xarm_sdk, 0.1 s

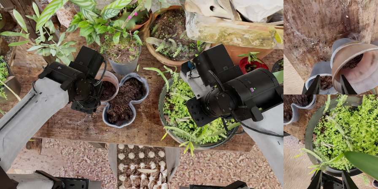R 232 -151 221, 17 9 -98, 50 -86 1, 36. L 281 159 103, 14 -5 -99, 96 -22 15, 36. Camera 51 -7 797, 35 2 -94, 5 -100 0
right.set_servo_cartesian([232.2, -150.6, 221.4, 179.4, -11.1, 30.3])
right.set_gripper_position(320)
left.set_servo_cartesian([281.3, 158.9, 103.1, 171.6, 1.0, 77.0])
left.set_gripper_position(321)

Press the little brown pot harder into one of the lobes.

right.set_servo_cartesian([232.1, -150.6, 221.2, 179.4, -11.0, 30.3])
right.set_gripper_position(323)
left.set_servo_cartesian([294.5, 155.9, 83.8, 169.9, 0.0, 77.5])
left.set_gripper_position(307)
